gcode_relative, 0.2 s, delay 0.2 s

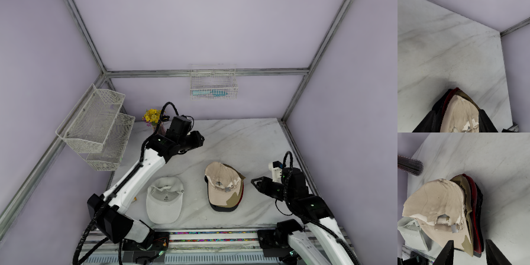R 196 -198 167, 57 49 -66, -6 -77 -63, 35. L 353 63 286, 57 -48 -67, -4 -83 56, 47. Camera -92 58 883, 64 0 -77, -1 -100 -1

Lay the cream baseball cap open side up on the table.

T1 G91 G1 X0.0 Y0.0 Z0.0 A0.0 B0.0 C0.0 S34.9
T2 G91 G1 X-21.1 Y-2.4 Z-13.3 A1.9 B3.4 C-3.3 S47.9
